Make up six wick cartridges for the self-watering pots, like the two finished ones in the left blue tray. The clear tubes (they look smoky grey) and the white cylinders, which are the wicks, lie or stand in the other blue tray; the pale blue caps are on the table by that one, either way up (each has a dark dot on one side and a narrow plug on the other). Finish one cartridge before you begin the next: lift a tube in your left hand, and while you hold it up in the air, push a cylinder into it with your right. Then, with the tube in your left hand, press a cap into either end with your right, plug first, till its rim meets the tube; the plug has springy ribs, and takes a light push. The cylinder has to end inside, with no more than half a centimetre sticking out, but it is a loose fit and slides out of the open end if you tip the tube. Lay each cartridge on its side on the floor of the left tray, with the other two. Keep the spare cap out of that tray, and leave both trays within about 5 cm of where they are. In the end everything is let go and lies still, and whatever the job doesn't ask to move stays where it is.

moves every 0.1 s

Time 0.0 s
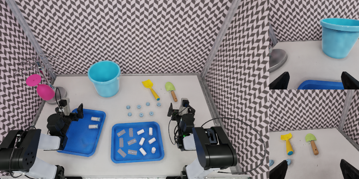C550 R565690380506514599600501494094 L411687380507513599600501493093

R500528488484503500460
R501555477468506501460
R490552465461507502461
R478540458459506502481
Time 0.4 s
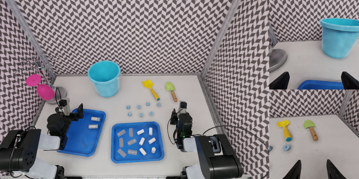C550 R562699375507537593600501492041 L411687380507513599600501493093

R467524456460504503490
R467519454458505503500
R465525449452505502500
R464529444449504501500
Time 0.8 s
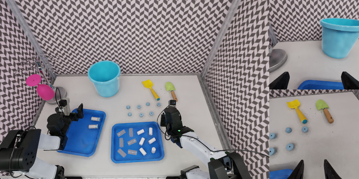C550 R545699366500565576600505495036 L411687380507513599600501493093

R462526445449504500500
R462523447450504499500
R463521454455503500500
R465517459461503501500
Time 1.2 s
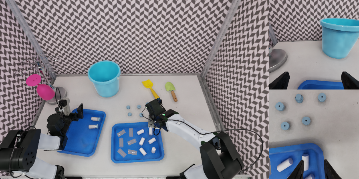C550 R529704356498591542600505494036 L411687380507513599600501493093

R474518467469502500500
R478517474475502499500
R489515479483501499500
R496512484488501498500
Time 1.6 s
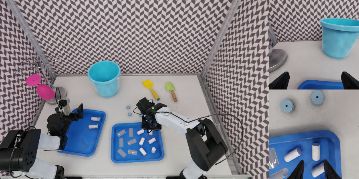C550 R521709351498598522600504493036 L411687380507513599600501493093

R501506488493501498500
R501504491495501498500
R501502492496501498500
R501502493496500498500
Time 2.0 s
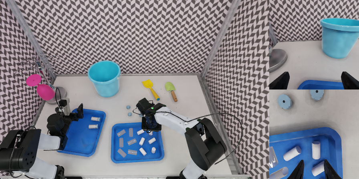C550 R521710350498598520600504492036 L411687380507513599600501493093

R501502493496500498500
R502502493496500498500
R501501495497500498500
R500499497
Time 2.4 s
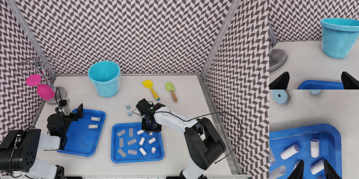C550 R522710348499599517600502492036 L411687380507513599600501493093

hold
hold
hold
hold
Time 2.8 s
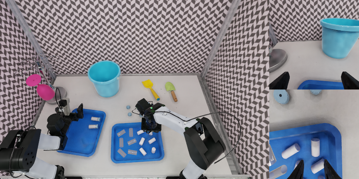C550 R521710348499599517600502492036 L411687380507513599600501493093

hold
R499502502501500501500
R498504503502499502500
R499509502
R500515499
R502522496
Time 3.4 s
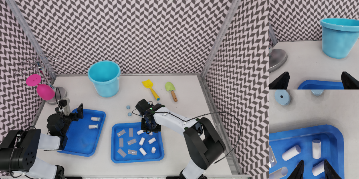C550 R521712348498598518600503492036 L411687380507513599600501493093

R503525496
R502526496
R502524497500499500500
R502520497
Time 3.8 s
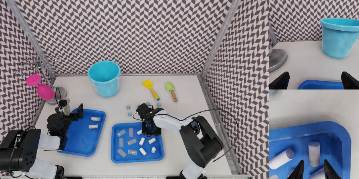C550 R522719347499599516600502492036 L411687380507513599600501493093

R502516498500499500500
R502511498
R501507498
R502506498
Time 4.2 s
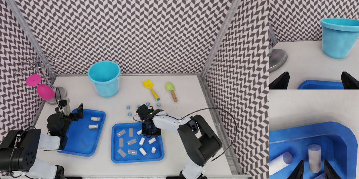C550 R522720347499599517600503492036 L411687380507513599600501493093

R502505497
R503505497
R503506497
R502505497
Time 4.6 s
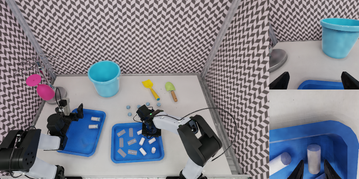C550 R522721346499599517600502492036 L411687380507513599600501493093

R501503499
R501502499
R501502499
hold
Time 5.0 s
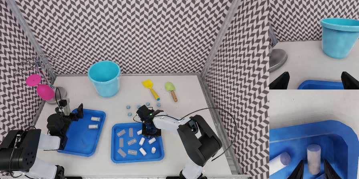C550 R522721346499599517600502492036 L411687380507513599600501493093

R501502499
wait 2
R501502499
R501502499
hold
R501502499
R501502499499500500478
R501502499499500500478
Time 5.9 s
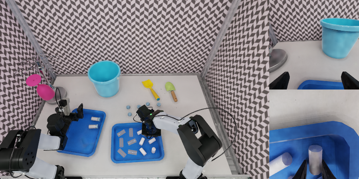C550 R522721347498598517600503493021 L411687380507513599600501493093

R504502496498501498488
R506502493497501497500
R507497493497500496500
R508491494497499496500
R507479500502493495500 L500507499497500501500
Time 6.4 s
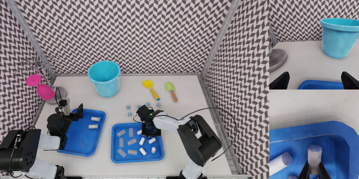C550 R522721346498599516600503494016 L411687380507514599600500493093

R506467505507488494500 L500513498494500501500
R503458511515480494500 L505524492487502504460
R500453516522473494500 L511533486482504507460
R501459513525466492500 L522535475476508511464
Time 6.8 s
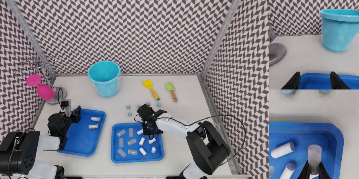C550 R523712347498596527599498514016 L412693378508524597600502491051

R505468507526463489500 L533537465473511515485
R506474504527460487500 L547530458471516518492
R503473507528459488500 L554527455471519520500
R501471509529459489500 L555526454469520521500
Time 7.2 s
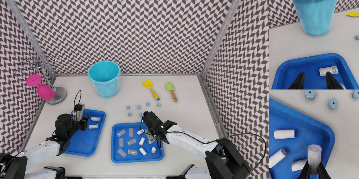C550 R526708345494589545585482549016 L431696366522546586594512469039

R499470509529459490500 L552524455469519522500
R497471507529458491500 L551526453468520524500
R495471506529458492500 L552526450468521525500
R493471504529456493500 L552526449467522526500
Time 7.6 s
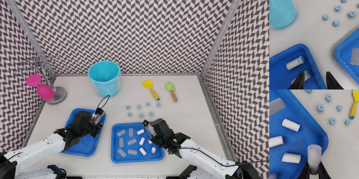C550 R528704344482580558561463570016 L450699356531568566581517444039

R491471502529454494500 L552525449468522526500
R489469499530452494500 L548522450469520525500
R487468497531451494500 L545519451470519524500
R489467496532453494500 L547518457473518521500
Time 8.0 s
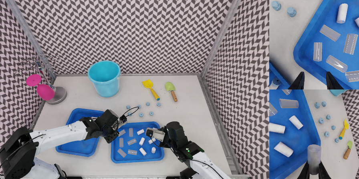C550 R530699344461565565523439576016 L474706341525591532556514418039

R492468496532455494500 L550516462476517519500
R497470498528462495500 L541516470481513514500
R500474500525468495500 L531516476485510511500
R497477500519475497500 L510514482489505508500
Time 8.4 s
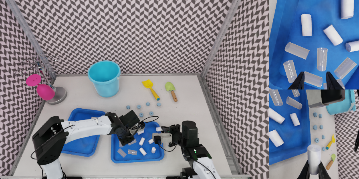C550 R534693345447555565498423563016 L490711335517597514542506409039

R496480500515481499500 L501511487492502507500
R493482500511486500500 L496507489494501505500
R492481501509490502500 L497503492496501504500
R493481502507494502500 L499501493497501502500
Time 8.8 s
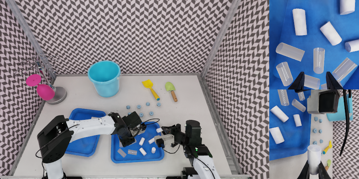C550 R533693344441552561489419558016 L490713334514598511541504409039

R495482503506496502500 L499500494497501502500
R496482503506497502500 L499500494497501502500
R496482504506498502500 L499500494497501502500
R497484504505498502500 L499500495497501502500
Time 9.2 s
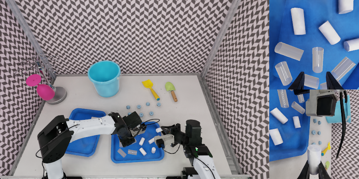C550 R532691345439550561488418556016 L490712333514599510541503409039

R498487504504499502500 L499501496
R499493502 L499501498
R500497500
hold
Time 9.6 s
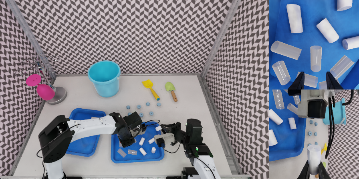C550 R532688345438548562489416553016 L490713332513599508540502409039

hold
hold
hold
hold
hold
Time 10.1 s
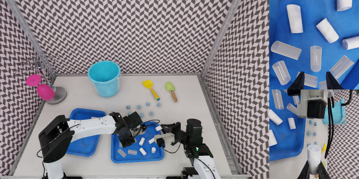C550 R532688345438547562489416553016 L490713332513599508540502409039

hold
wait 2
L504501501501500499500
L507502503
L508506503501500498500
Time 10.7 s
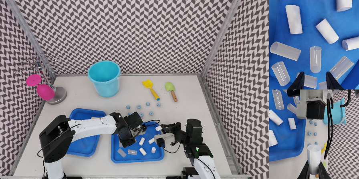C550 R532688345438548562489416554016 L491713332512599507540502408039

L509509503
L505514502
L502517500501499500500
L499517498
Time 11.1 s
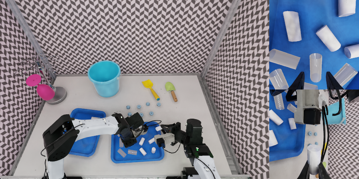C550 R532688345438548562489416554016 L493716333514599508540502408039

L496516497499499502500
L495513497
L495509499
L496505499
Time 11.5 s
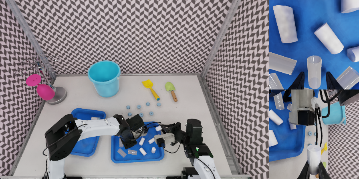C550 R532688345438548562489416554016 L492719333512599507539502408039

L496504499
L496504499
L496504499
L496504499
L496503499
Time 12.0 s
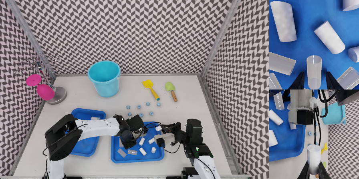C550 R532688345438548562489416554016 L492720332512599507540502408039

L498501500
hold
hold
hold
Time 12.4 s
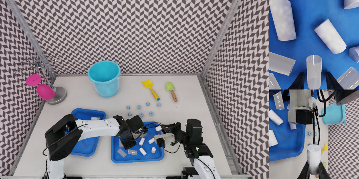C550 R532688345438548562489416554016 L491720332512599507541502409039

L500499501501500500478
L499500500501500500478
L500500500500500499488
L500499500500500500495
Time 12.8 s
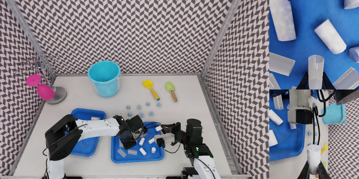C550 R532688345438548562489416554016 L492720332512599507541502409022

L500499500500500500495
L500499500500500500495
L498499499500500500505
L496500498499500501500
L494496496498500502500
L492492493497501503500
R502497504502501499500 L490478496496499502500
R503494507504503499500 L488466499494497500500
R498489515508502499500 L483452510492492497500
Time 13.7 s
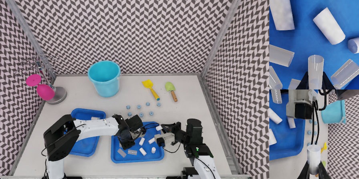C550 R533688346439547564489416553016 L489717331509599504542499409022

R491485522511501499500 L481443521491487493500
R472487529512496499500 L471444532489482491500
R456489534511492498500 L464448534488479491500
R443493539510488497500 L464454535488479491500
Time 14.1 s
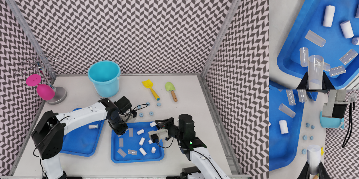C550 R523688353435547560483414548016 L479703344517598499559489420022

R438493544511488497500 L468457534490481491500
R438491547512489498500 L480465524493487492500
R440490545513489498500 L488473515495492493500
R442486542514490499500 L495483503496496496500
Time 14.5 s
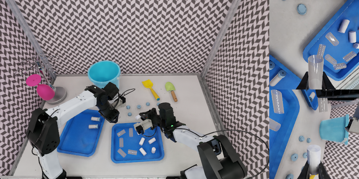C550 R502691366429548552473414543016 L471694354523597498571482432022

R443489537513490499500 L500488498497499497500
R452493522510492499500 L503490497498500497500
R460496510508494499500 L503490499499500497500
R474498498505496499500 L503490499499500497500
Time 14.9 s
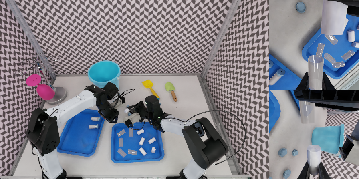C550 R488689373426545549469411535015 L471694354524597496571480433022

R483499494504497499500 L503490500
R491501496503498499500 L503491500
R495501498 L502494500
R496501499 L500497500
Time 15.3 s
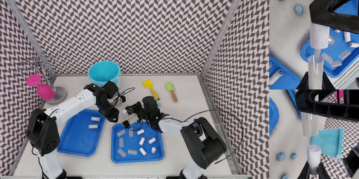C550 R485689372425545549468411533015 L472692353526597496571478433022

R496501499
R496501499
R496501499
R496501498
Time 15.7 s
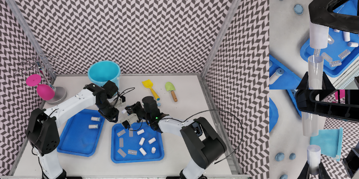C550 R484688372425545549467411531015 L472692353526596495571478433022

R497502499
hold
hold
hold
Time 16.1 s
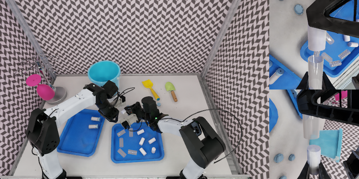C550 R484689372425544549467410530015 L472692353526596495571478433022

hold
hold
R498501497505498496500
R495502495510495493500
R493502493509494493500
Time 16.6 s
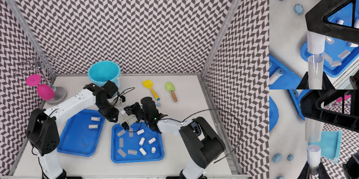C550 R482689371425544549463410525015 L472692354526596495571478433022

R493501493506495495500
R495501494503497497500
R495501494501498499500
R496501494500498499500
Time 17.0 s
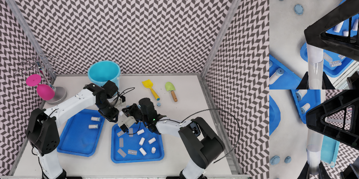C550 R480689369424544548460410519015 L472692354526596495571478433022

R496501494
R495501493500498500500
R495501493
R495502492497502502500
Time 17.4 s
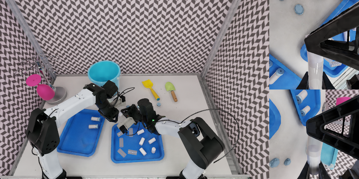C550 R479689368424544547460410519015 L472692354526596495571478433022

R496502491495506504500
R497503490494508506500
R498502491493509506500
R500500493494507505500 L502500501
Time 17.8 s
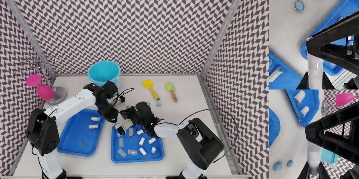C550 R477690367425543551464410524015 L471692353524597494571478433022

R501499494495505503500 L503500501
R501499494497502502500 L503499501
R501499495497501502500 L503499501
R501498494 L502500501
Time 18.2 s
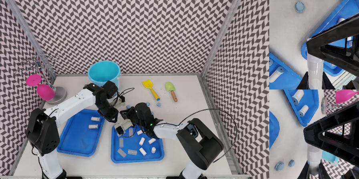C550 R477690367427543553466410527015 L471692353525597495571478433022

R501498494
R500499494
R500500495
R500501497 L498501498
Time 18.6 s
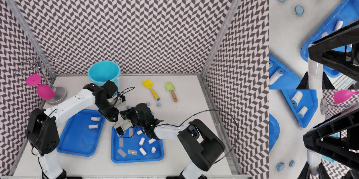C550 R477689366426542552468410528015 L472691354527596496571477433022

R501501498 L498502498
R500501499 L497502498
R500501499 L497502499
L497502499
L498502498
L498502498
L498502499
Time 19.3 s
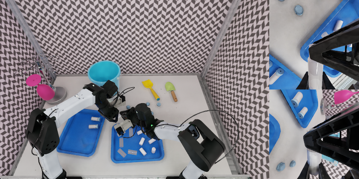C550 R477689365426543552468410528015 L472691354527596495571477433022

L498502499
L498501499
L498501500
hold
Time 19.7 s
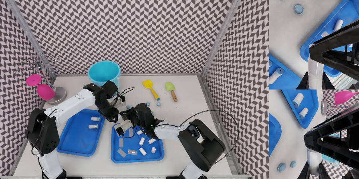C550 R477689365426543551467410529015 L472692353526596495571477433022

hold
R501500501501500500520
R501500501501500500520
R501499502501501500512
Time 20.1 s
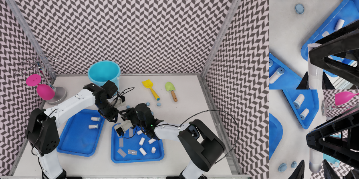C550 R477690365425544550467410529034 L471692354526597496571478433022

R501498502
R501498503
R501498503
R500498501502500500500
R500498500
R502498503501499500500
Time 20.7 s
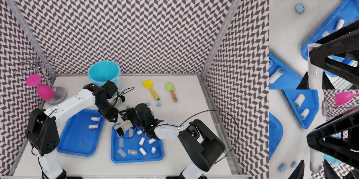C550 R477690365426544550466410529035 L471692354525597496571478433022

R505499505501498500500
R511498512501499500500
R516498518
R515498519500500501500
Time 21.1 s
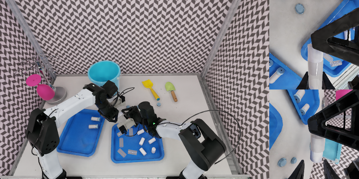C550 R482690368426544551467410528035 L471692354525597496571478433022

R511497516500500501500
R503497510500499501473
R498498506500499501473
R495499502500499500486
